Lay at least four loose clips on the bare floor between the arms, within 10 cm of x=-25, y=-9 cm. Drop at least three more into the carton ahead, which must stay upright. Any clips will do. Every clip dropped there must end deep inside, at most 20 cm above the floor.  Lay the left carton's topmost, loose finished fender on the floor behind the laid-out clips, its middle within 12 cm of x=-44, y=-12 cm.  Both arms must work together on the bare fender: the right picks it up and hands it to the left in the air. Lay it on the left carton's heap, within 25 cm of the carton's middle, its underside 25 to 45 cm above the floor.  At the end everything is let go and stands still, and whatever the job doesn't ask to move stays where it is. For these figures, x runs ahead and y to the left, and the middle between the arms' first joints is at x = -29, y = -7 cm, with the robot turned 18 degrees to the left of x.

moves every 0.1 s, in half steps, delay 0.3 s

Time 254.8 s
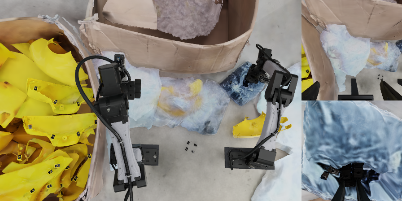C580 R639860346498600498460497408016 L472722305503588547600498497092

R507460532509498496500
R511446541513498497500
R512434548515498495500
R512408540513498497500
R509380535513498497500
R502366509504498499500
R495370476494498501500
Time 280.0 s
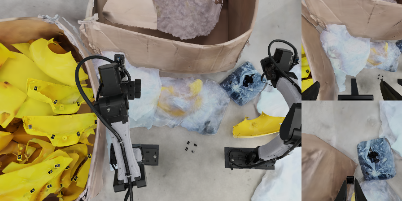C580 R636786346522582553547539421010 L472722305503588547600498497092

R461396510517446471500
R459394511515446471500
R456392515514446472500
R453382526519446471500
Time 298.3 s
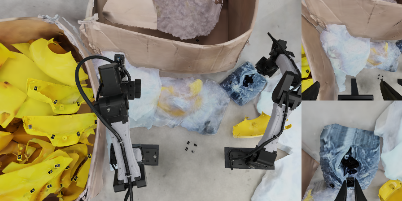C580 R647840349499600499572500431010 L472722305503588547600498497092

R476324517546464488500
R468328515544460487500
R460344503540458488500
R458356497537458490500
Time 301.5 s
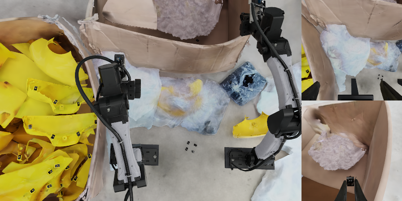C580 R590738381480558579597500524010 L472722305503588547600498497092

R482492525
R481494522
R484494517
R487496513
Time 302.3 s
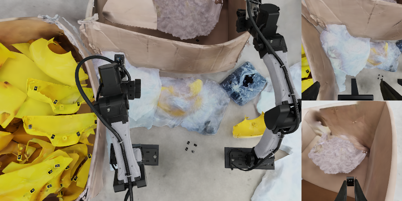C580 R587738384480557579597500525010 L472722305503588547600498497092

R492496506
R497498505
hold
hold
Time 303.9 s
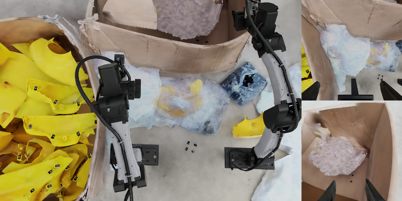C580 R586737386481556580597500523044 L472722305503588547600498497092

hold
hold
hold
R517502479498504502500
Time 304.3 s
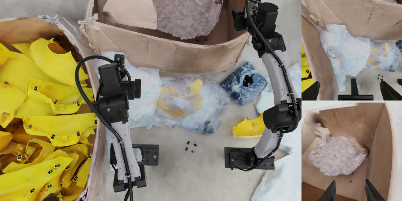C580 R586737386481556580597500523044 L472722305503588547600498497092

R534502458495508503500
R552500434491510504500
R562468424497514505500
R573446422503516507500
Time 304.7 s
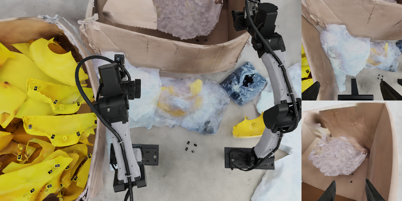C580 R587742384481559578597501523044 L472722305503588547600498497092

R571448422503516507500
R569464421498516508500
R565478422496516507500
R563492420494516509500 L486500509499496504495
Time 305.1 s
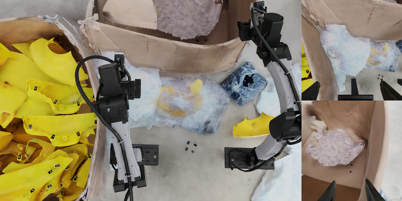C580 R596740372485562577599504516044 L472722305503588547600498497092

R560498417492516508500 L473502519498494508495
R558502417492518508500 L463502527497492512500
R555508418492518510500 L452498530498490516494
R553514418490520510500 L448492531500488516494
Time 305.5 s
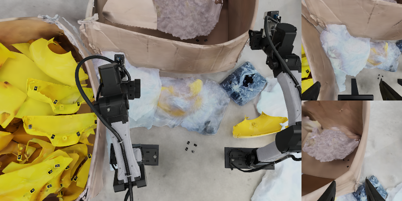C580 R606741362491565576600507506044 L471723306502589546600499497087

R551520417489522512500 L448492531502488519500
R549528421489522512500 L446492531500488518495
R547532420487524511500 L446494529500488518495
R544536422487524513500 L444492529500488518500
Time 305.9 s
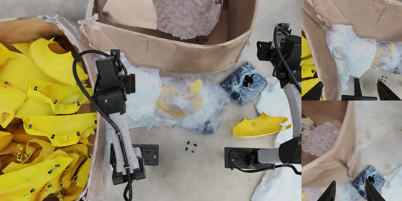C580 R614745350496569572599511495044 L466724311495589545600504502082

R541542425487526513500 L446492529500488518494
R539544425487528511500 L444492529500488520494
R537548426485528511500 L444494529500488520500
R539548427485530511500 L444494529498488520495
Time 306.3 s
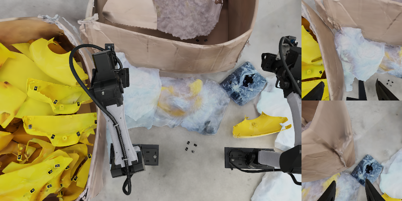C580 R621752339500575567597516482044 L459725315487589543599511507075

R541550425485530511500 L444492529498488518495
R541550425485530511500 L444492529500486518500
R541552425485530511500 L442492528500486520494
R539552427485530511500 L443492526498486520494
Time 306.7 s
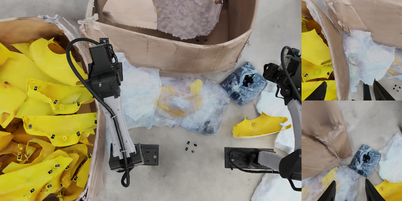C580 R626761329505580559592519467044 L453725320478589540598519511068

R537552426485530511500 L442492528498486520500
R537552426483530511500 L442494528498486518494
R537552426483530511500 L443494526500486518495
R535552426485530511500 L443492526500486518500
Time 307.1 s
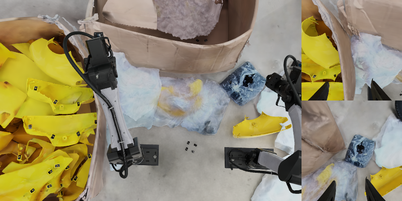C580 R632771319508586551585521452044 L447725324470588537595526516062

R535552426485530511500 L443492526498486520495
R533552427485530511500 L441492526498486520495
R532550429485528511500 L441494526498486520500
R530554429485528511500 L441494524498486520494
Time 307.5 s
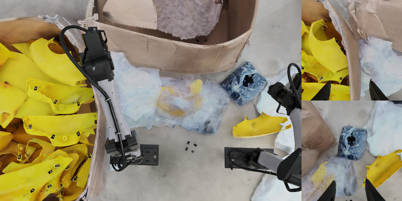C580 R638781308510591540575520437044 L440726329462585535592533521055

R530558431485526511500 L441494526498486520494
R528564430483526513500 L441494524498486520500
R526566430483526513500 L441496524498486520495
R525566432483524513500 L441496524498486520495
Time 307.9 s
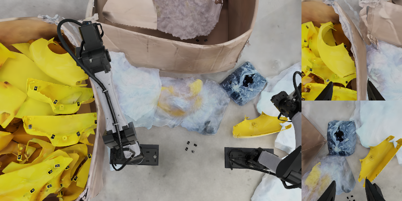C580 R644789298511594532563518425044 L434726334454583531588540525048

R524566431483524513500 L441496524498486520500
R521568433483524513500 L440498521498486518495
R519570433485522513500 L440500521498486518495
R517570432485522513500 L440500519498486518500
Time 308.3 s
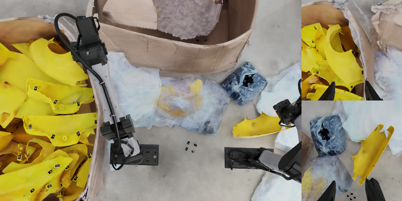C580 R650799289509597521550514415044 L427727338446580527584547528043

R513572433483520511505 L442502520498486520500
R510574437483518511505 L443504518496486520500
R508574438483516511500 L441506516496486518500
R505578442485516511500 L442512514497488516495
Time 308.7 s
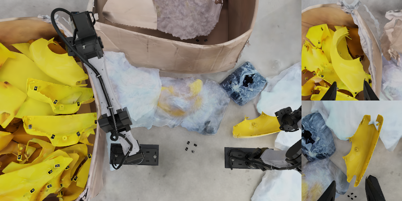C580 R654810280506599513537510408046 L420728342440576524579552533039

R499576449488512510500 L445514508497488516495
R494568454488510508500 L450514505497490514500
R491554459490506508500 L459514501495492511500
R491544465490506506500 L462520498494492509500
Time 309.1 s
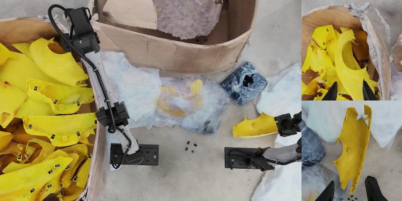C580 R657823274503600507528506404048 L413731346434572521574557536034

R492536470493506505500 L464526496492494508500
R494530474493504505500 L468534497490494506500
R494524474493504505500 L473534494488494506500
R495520478495504503500 L475528494491494504500
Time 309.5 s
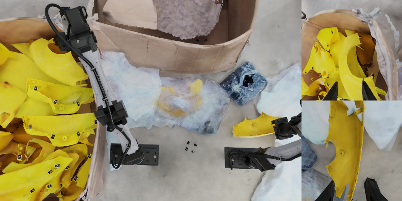C580 R657831270501600504524503403048 L409730347430569521570559539034

R500518484496504501500 L475528494491494504500
R500516484495504503500 L475530494491494504500
R500516482495504503500 L475532494489494504500
R505514487 L475530492489494504500
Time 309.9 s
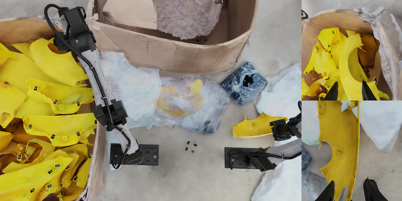C580 R657835268500600502522502403048 L407732348429568520569561539034

R508508492 L477526493491494504500
R506502493 L481520494493496503500
R507500495 L483520492491496502500
R507500495 L485520493491496502500
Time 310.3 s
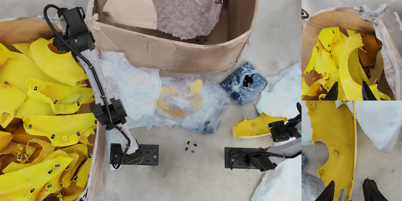C580 R656838266498600500521500402048 L406734348429567518568562539034

R507500495 L485518493493496503500
R507498495 L487516493494496501500
R505498497 L493512496
L497506497
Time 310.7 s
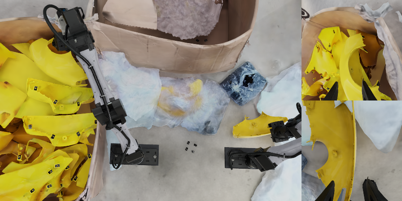C580 R656838266498600500521500402048 L405735347428567517568563539034

hold
L500494498
L502494498
L500494500
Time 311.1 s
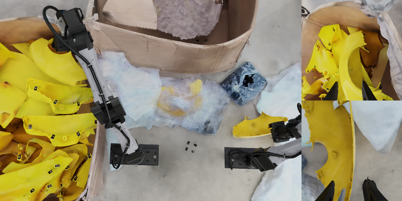C580 R657838266499600500520500402048 L404737347428568515567564538034

L500494500
L500492500
L500494500
L500494500
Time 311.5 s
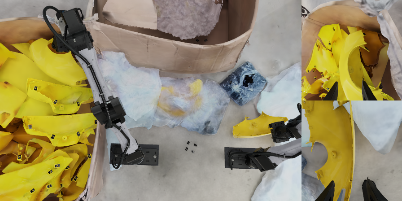C580 R657838266499600500521500402048 L404737347428568514567564538034

L500494500
L500494500
L500494500
L500494500
L502494500
L500494500
L500494500
L500494500
L502494500
L478512499
L453530498
L437552490
L447566488491502496500
L460562497491506496500
L476556507491506494500
L484562509489506493500
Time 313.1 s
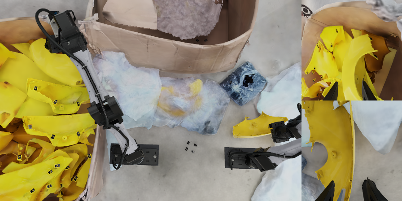C580 R657838266499600500521500402048 L393740346426565515564564543034

L488562510490506492500
L492560510492506492500
L496554507492504492500
L499552506491504494500
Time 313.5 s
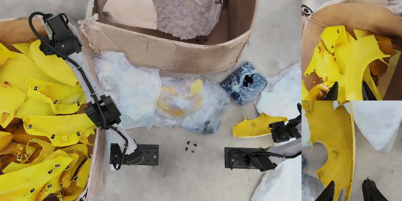C580 R657838266499600500521500402048 L389742347425564516564564542034

L503552505489504493466
L503552503490504492466
L503552503490502492489
L503552503490502492500
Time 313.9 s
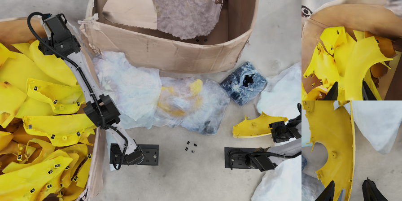C580 R657838266499600500521500402048 L388742347425564517564564542012

L504546501491502494500
L504530499493502494500
L499500496497504497500
L494480490498506498500
